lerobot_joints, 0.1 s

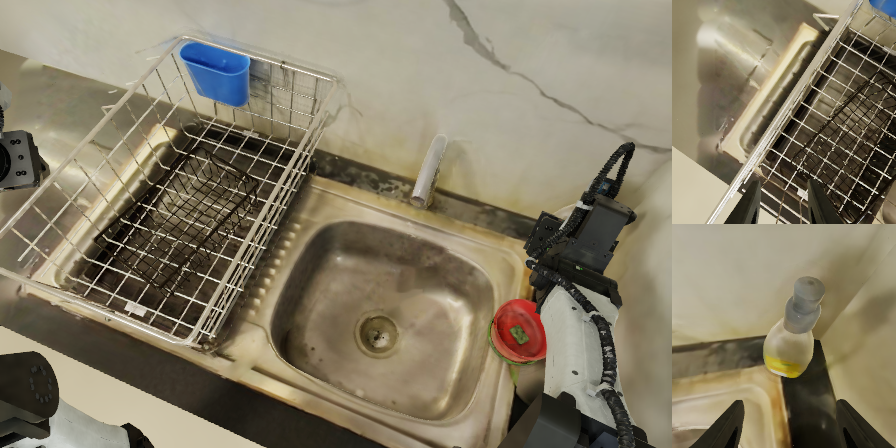R joints -25 84 56 -11 6 -1, 377 -425 315, 66 -42 -62, -49 -87 8, 65. L joints 26 98 118 -79 7 11, 359 385 459, 51 12 -85, 24 -97 0, 34. Camera 0 -60 948, 51 3 -86, 5 -100 0
{"right_j1.pos": -24.8, "right_j2.pos": 83.6, "right_j3.pos": 56.0, "right_j4.pos": -11.0, "right_j5.pos": 6.3, "right_j6.pos": -0.8, "right_grip.pos": 69, "left_j1.pos": 26.3, "left_j2.pos": 97.7, "left_j3.pos": 117.7, "left_j4.pos": -78.7, "left_j5.pos": 6.6, "left_j6.pos": 10.5, "left_grip.pos": 36}

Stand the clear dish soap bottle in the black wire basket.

{"right_j1.pos": -23.9, "right_j2.pos": 85.2, "right_j3.pos": 55.9, "right_j4.pos": -2.4, "right_j5.pos": 11.3, "right_j6.pos": 4.2, "right_grip.pos": 70, "left_j1.pos": 26.3, "left_j2.pos": 97.7, "left_j3.pos": 117.7, "left_j4.pos": -78.7, "left_j5.pos": 6.6, "left_j6.pos": 10.5, "left_grip.pos": 36}
